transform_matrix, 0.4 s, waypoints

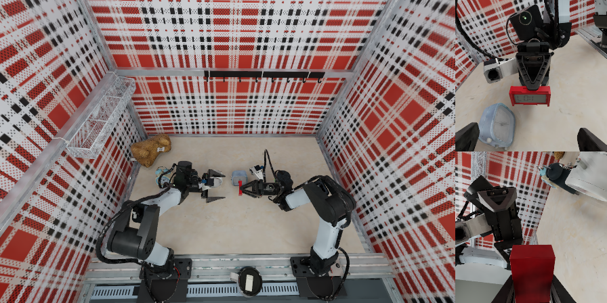R 289 -12 129, 2 100 -4, 26 -5 -96, 33. L 281 78 165, 6 -98 -20, -94 1 -34, 90. Camera -123 76 888, 64 -2 -77, -2 -100 2
right matrix: 0.965 0.262 0.024 0.289 -0.011 -0.049 0.999 -0.012 0.262 -0.964 -0.044 0.129; gripper: 0.033
left matrix: -0.330 -0.942 0.063 0.281 -0.211 0.008 -0.977 0.078 0.920 -0.336 -0.201 0.165; gripper: 0.090

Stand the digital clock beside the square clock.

right matrix: 0.944 0.329 0.007 0.290 -0.004 -0.011 1.000 -0.008 0.329 -0.944 -0.009 0.147; gripper: 0.000
left matrix: -0.327 -0.943 0.066 0.283 -0.216 0.007 -0.976 0.078 0.920 -0.334 -0.206 0.164; gripper: 0.091
